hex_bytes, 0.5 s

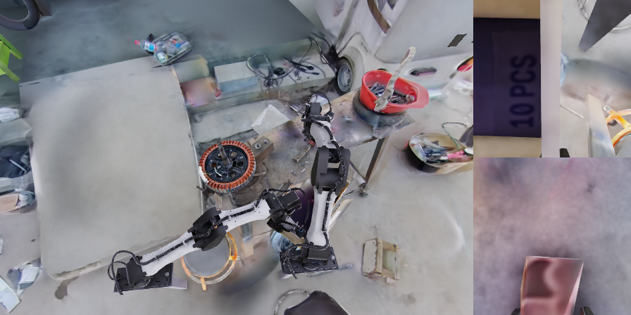R 366 900 651, 43 84 33, 68 -7 -73, 37. L 186 1029 265, 35 93 -15, -64 11 -76, 6. Camera 1529, -2 86 52, 100 2 0

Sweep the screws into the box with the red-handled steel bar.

7FB7F97FF8067F281AA44800800800800800800FFF
